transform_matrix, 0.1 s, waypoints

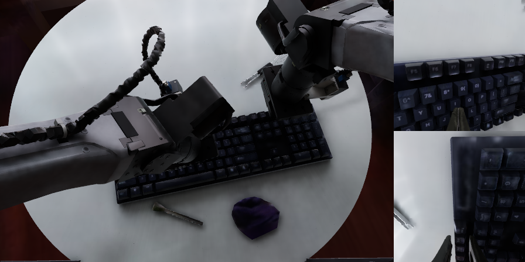R 322 -162 52, 7 2 -100, -98 -19 -7, 23. L 241 -9 49, 28 -27 -92, 17 -93 33, 2. Camera 65 -1 555, 38 -1 -92, -1 -100 1
right matrix: 0.190 -0.979 0.069 0.322 -0.982 -0.190 0.016 -0.162 -0.003 -0.071 -0.997 0.052; gripper: 0.023
left matrix: 0.944 0.172 0.282 0.241 0.251 -0.928 -0.275 -0.009 0.215 0.330 -0.919 0.049; gripper: 0.002

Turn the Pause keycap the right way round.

right matrix: 0.190 -0.981 0.041 0.323 -0.982 -0.190 0.005 -0.163 0.003 -0.042 -0.999 0.037
left matrix: 0.950 0.181 0.255 0.234 0.244 -0.938 -0.245 0.001 0.195 0.295 -0.935 0.025; gripper: 0.001
